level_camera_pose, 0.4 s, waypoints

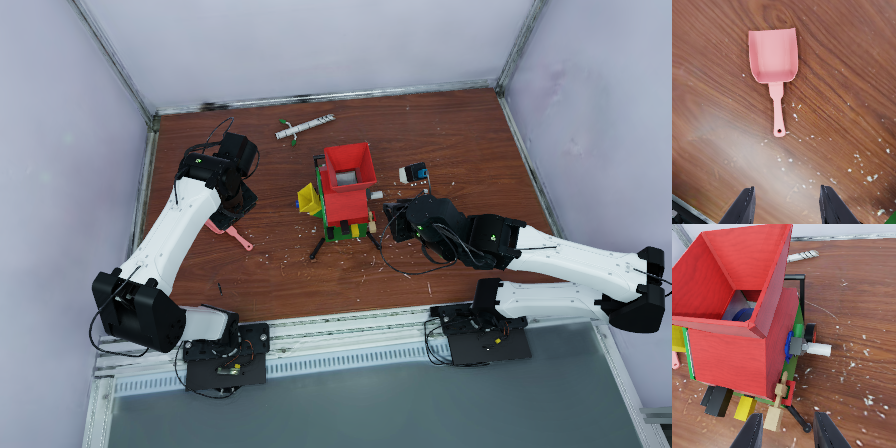R 109 706 407, -42 54 73, 91 21 36, 28. L -249 754 421, -20 95 23, 71 -2 70, 36. Camera 936, -2 89 46, 100 2 0
R527676352458554573591521536028 L438688355480595523571498570036

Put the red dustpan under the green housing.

L442702350452577542566500575037
